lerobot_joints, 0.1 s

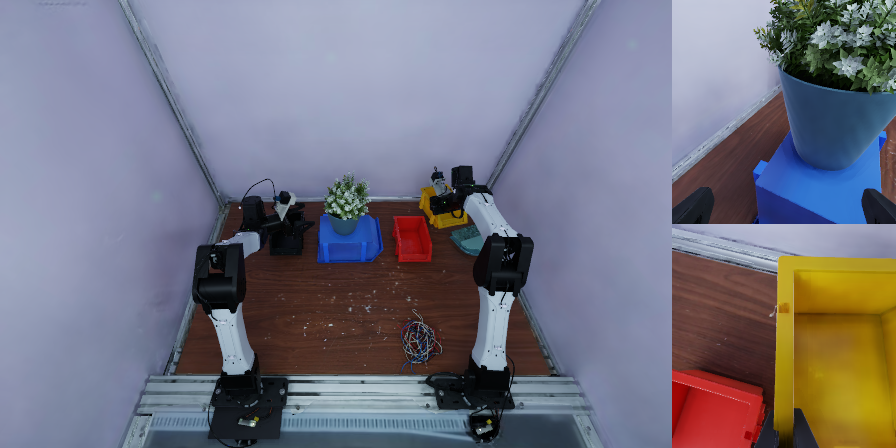R joints -2 133 122 -45 -11 -14, 583 -295 132, 56 17 -81, 26 -97 -3, 10. L joints 3 117 75 22 66 18, 500 175 186, 43 -89 -14, -90 -44 2, 91. Camera -124 56 881, 64 2 -77, 1 -100 -1
{"right_j1.pos": -2.0, "right_j2.pos": 132.8, "right_j3.pos": 122.2, "right_j4.pos": -45.2, "right_j5.pos": -10.5, "right_j6.pos": -13.6, "right_grip.pos": 11, "left_j1.pos": 2.7, "left_j2.pos": 117.1, "left_j3.pos": 74.7, "left_j4.pos": 21.8, "left_j5.pos": 65.7, "left_j6.pos": 17.6, "left_grip.pos": 100}

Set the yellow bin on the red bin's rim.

{"right_j1.pos": 2.4, "right_j2.pos": 122.3, "right_j3.pos": 114.8, "right_j4.pos": -44.5, "right_j5.pos": -4.7, "right_j6.pos": -6.3, "right_grip.pos": 0, "left_j1.pos": 2.7, "left_j2.pos": 117.1, "left_j3.pos": 74.7, "left_j4.pos": 21.8, "left_j5.pos": 65.7, "left_j6.pos": 17.6, "left_grip.pos": 100}
